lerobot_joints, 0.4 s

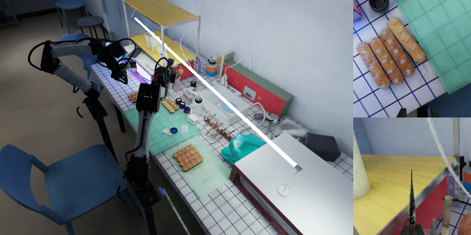R joints 49 147 107 40 10 11, 487 204 168, 78 63 0, 62 -76 -19, 6. L joints -16 53 50 -63 6 14, 196 236 170, 36 -21 -91, -51 -86 0, 19. Camera -133 -806 907, 39 60 -70, 84 -55 -1
{"right_j1.pos": 48.8, "right_j2.pos": 146.6, "right_j3.pos": 107.1, "right_j4.pos": 39.6, "right_j5.pos": 9.9, "right_j6.pos": 10.7, "right_grip.pos": 6, "left_j1.pos": -16.1, "left_j2.pos": 53.5, "left_j3.pos": 50.5, "left_j4.pos": -63.1, "left_j5.pos": 6.0, "left_j6.pos": 13.6, "left_grip.pos": 21}

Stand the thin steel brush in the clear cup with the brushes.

{"right_j1.pos": 48.0, "right_j2.pos": 150.1, "right_j3.pos": 109.3, "right_j4.pos": 39.5, "right_j5.pos": 8.5, "right_j6.pos": 9.9, "right_grip.pos": 0, "left_j1.pos": -16.1, "left_j2.pos": 53.5, "left_j3.pos": 50.5, "left_j4.pos": -63.1, "left_j5.pos": 6.0, "left_j6.pos": 13.6, "left_grip.pos": 21}
